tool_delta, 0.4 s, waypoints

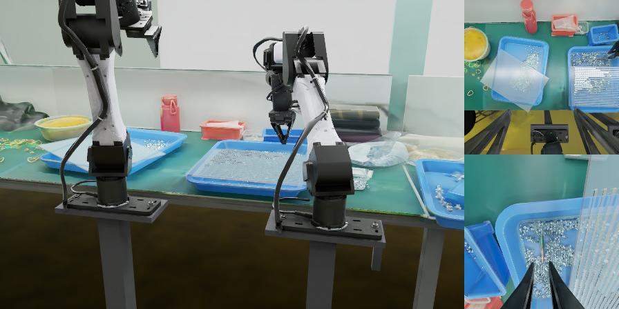R 153 354 1261, 9 100 -2, -30 1 -96, 20. L -243 94 1163, 10 88 46, 97 1 -23, 92. Camera 418, 0 30 95, 100 0 0

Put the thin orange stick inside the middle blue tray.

R503506484499500500500 L500500500500500500501
